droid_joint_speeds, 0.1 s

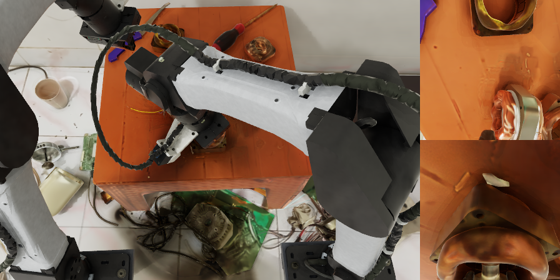R joints 49 115 87 -67 16 -78, 269 -12 58, 16 -25 -96, 79 61 -2, 24. L joints -9 119 105 -65 12 8, 436 147 113, 16 -25 -96, -31 -93 19, 0. Camera 23 8 615, 37 -3 -93, -4 -100 2

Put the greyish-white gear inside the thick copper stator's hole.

[0.00, -0.01, 0.00, -0.01, 0.01, 0.00, 0.78, 0.00, 0.00, 0.00, 0.00, 0.00, 0.00, 1.00]
